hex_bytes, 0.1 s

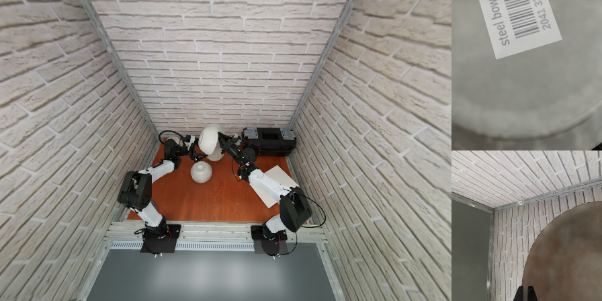R -28 450 481, -65 -41 63, -53 85 1, 3. L -111 569 487, 99 -8 9, 9 3 -100, 93. Camera 877, 1 77 64, 100 -1 0

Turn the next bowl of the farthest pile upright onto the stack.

7FD7FA80F78E8097F9FFF7FF7DF7D281680E838000
